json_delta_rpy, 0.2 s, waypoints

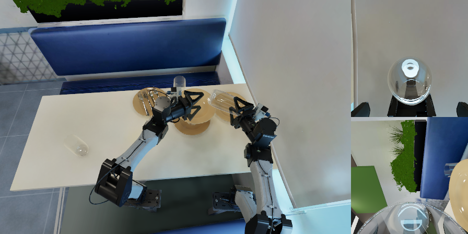R 344 -184 338, 91 41 -2, -3 0 -100, 71. L 351 -37 343, 49 -87 -2, 2 -1 100, 92. Camera -117 46 1003, 51 2 -86, 4 -100 0

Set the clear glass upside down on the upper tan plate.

{"right": {"grip": 0.33}, "left": {"position": {"x": 1.4, "y": -4.9, "z": -0.2}}}
